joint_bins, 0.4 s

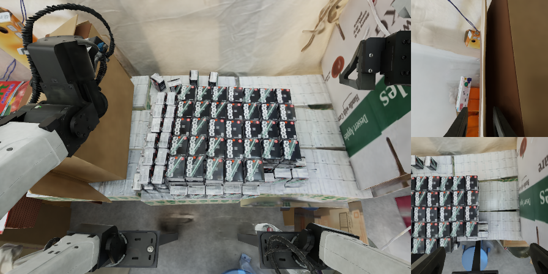R joints -13 77 98 -84 -6 -11, 275 -278 392, 46 -1 -89, -2 -100 0, 94. L joints -3 70 44 -2 -49 51, 347 338 320, 62 72 -30, 5 -42 -91, 29. Camera 44 3 642, 43 1 -90, 1 -100 -1

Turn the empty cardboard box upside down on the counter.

128 128 128 128 128 128 255 128 128 128 128 128 128 77
